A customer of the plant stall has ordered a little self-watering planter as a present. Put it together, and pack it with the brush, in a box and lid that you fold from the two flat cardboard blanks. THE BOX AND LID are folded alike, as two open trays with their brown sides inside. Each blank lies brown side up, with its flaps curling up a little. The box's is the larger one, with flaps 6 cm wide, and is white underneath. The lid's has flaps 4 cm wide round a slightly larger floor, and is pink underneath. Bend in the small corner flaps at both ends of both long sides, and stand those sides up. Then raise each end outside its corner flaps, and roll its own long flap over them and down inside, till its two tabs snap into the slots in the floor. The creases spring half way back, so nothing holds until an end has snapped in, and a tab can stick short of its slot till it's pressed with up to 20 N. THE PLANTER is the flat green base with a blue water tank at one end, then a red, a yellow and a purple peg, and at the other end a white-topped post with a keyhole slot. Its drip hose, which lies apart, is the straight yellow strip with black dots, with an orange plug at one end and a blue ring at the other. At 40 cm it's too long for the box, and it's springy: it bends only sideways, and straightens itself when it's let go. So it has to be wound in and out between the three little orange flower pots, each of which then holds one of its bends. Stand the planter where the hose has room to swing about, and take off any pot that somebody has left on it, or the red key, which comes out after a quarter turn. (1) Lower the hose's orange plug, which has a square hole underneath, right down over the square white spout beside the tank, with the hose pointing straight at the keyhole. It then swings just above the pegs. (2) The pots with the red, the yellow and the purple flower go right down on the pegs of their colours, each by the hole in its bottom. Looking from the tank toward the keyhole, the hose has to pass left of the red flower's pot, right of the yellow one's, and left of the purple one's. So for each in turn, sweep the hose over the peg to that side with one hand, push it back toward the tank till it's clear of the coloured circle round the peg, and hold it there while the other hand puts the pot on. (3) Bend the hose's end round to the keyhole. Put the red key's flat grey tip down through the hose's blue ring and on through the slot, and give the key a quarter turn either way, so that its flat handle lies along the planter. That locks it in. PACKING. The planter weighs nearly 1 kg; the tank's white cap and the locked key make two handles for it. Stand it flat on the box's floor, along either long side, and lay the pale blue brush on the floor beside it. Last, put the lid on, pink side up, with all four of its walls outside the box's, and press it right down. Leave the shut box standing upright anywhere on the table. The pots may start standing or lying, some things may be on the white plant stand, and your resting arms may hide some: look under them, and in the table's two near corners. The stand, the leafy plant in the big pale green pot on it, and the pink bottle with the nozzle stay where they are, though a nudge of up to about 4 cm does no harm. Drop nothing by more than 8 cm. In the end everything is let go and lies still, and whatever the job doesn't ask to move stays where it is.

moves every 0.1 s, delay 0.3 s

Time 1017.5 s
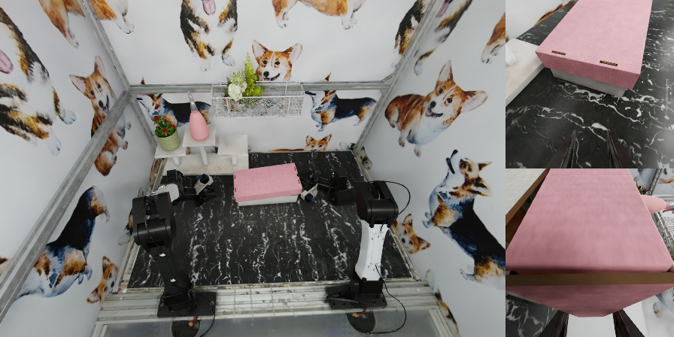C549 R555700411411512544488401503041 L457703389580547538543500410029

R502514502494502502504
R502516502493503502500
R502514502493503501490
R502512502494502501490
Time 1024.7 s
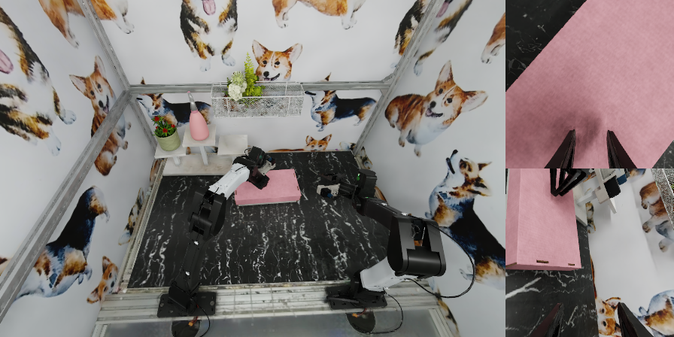C549 R573681392433533566509415552050 L514704404537588531570495429029

R514511480460533505500 L446460481506491502500
R515510478460533505500 L449465483507491502500
R515512475460533504500 L450471481506492503500
R514511473460533504500 L450474479505493503500
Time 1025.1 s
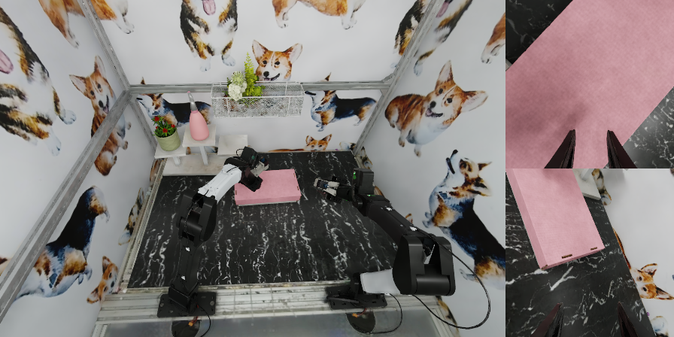C549 R574682387449555566532441574050 L503698396535589530574494433029

R513511472460533504500 L449473480506493503500
R512513472459533504500 L448473478505494504500
R511516471458532504500 L449475475504494504500
R510517476468523502500 L449477473504494504500
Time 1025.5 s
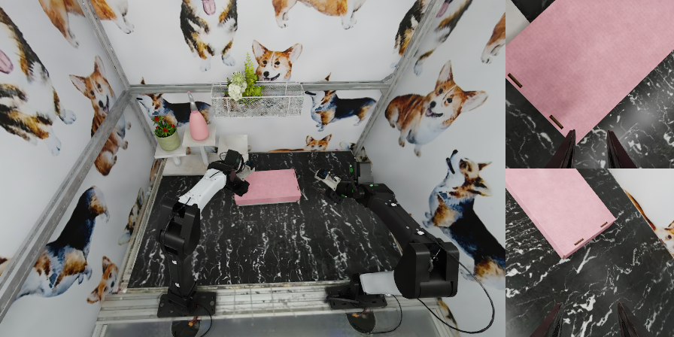C549 R576680381463574556557470577050 L489693386532590531578494438029

R509515481479515500500 L449479471503495504500
R507513486488508498500 L449480470502495504500
R505509494493504498500 L450480471502495504500
R504506499497502498500 L466485480502497504500
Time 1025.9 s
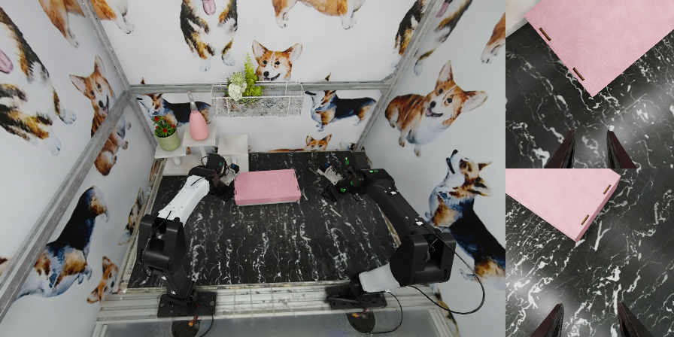C549 R577681376471588538577497564050 L473689377527590533582496443029

R503505501498501498500 L482489489502499503500
R503505502 L494492497502501502500
R503505502 L496493499503500502500
R503505503 L496493501503500502500
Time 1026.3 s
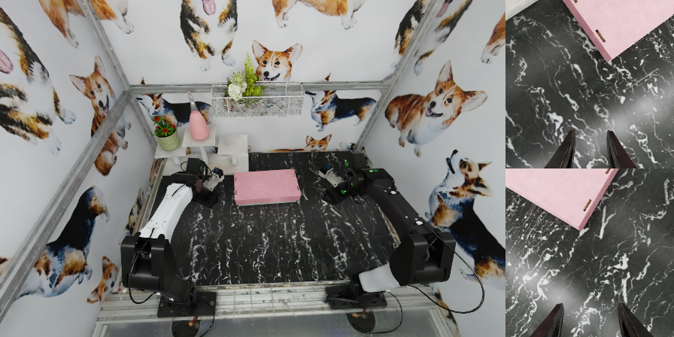C549 R578682373473591533580502561050 L460685368524591533585497448029

R503505503 L496493502503500502500
R503505503 L496492502504500502500
R503505503 L496492502504499502500
R503505503 L496492503504499502500
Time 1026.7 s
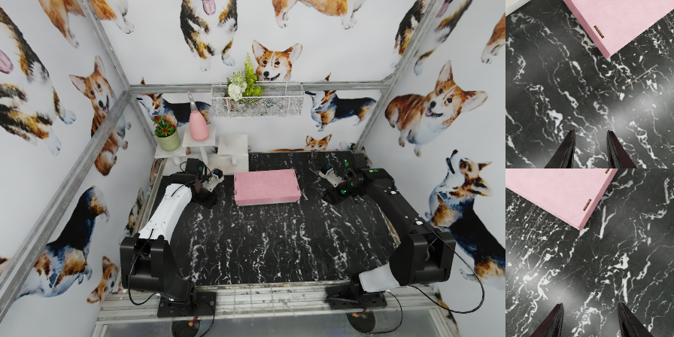C549 R578682373473591532580502560050 L460685367524592532585496447029

R503504503 L496492503504499502500
R502502502 L496492503504499502500
L496492503504499502500
L496492503504499502500
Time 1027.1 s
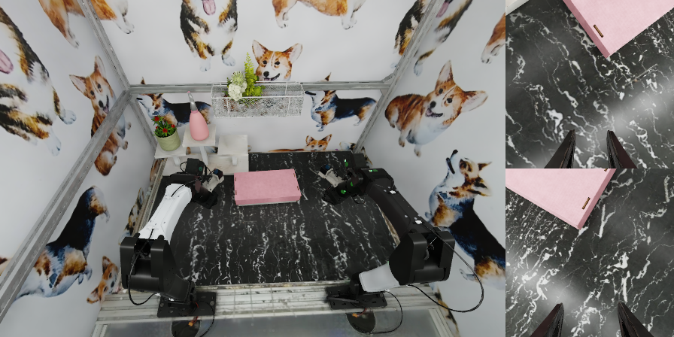C549 R579683373474591532580502560050 L460685367524592532585497447029

L496492502504499502500
L496493503503499502500
L497495503503499502500
L497497503
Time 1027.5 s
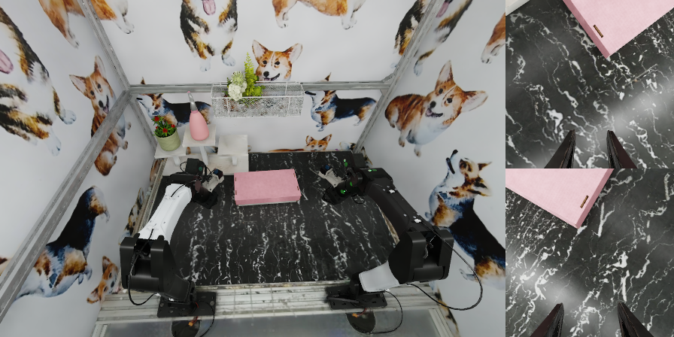C549 R579683373475591531580502560050 L460685367524592532585497447029

L497497503
L497497503
L498497503
L498497502
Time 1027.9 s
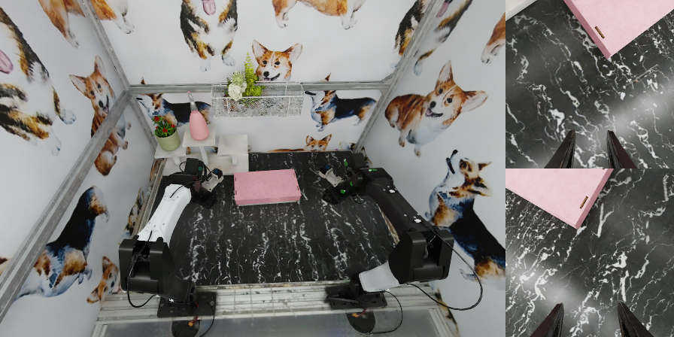C549 R579683373475591532580502560050 L460684367523591533585498447029

L499497502
L499497502
L499498502
L499498502
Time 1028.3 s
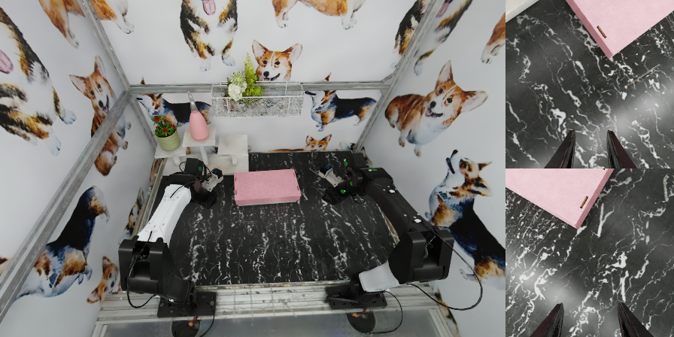C549 R579683373475591532580501560050 L459684367522591534585499447029

L500498502
L500498502
L500498502
L499498502
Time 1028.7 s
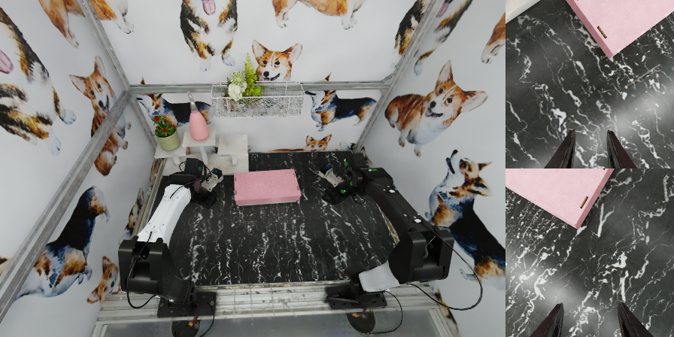C549 R579683373475591532580501560050 L459684367522591534585499447029

L499498502
L499498502
L500498502
L500498502
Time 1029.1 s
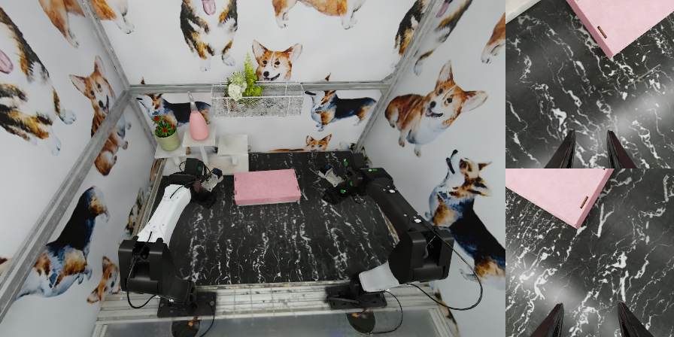C549 R579683373475591532580501560050 L459684367522591534585499447029

L500498502
L500498502
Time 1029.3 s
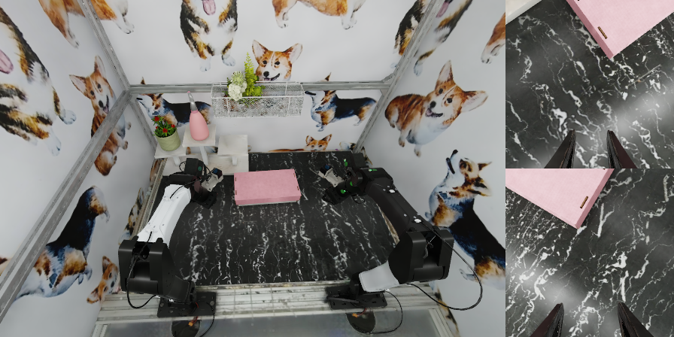C549 R579683373475591532580501560050 L459684367522591534585500447029

done
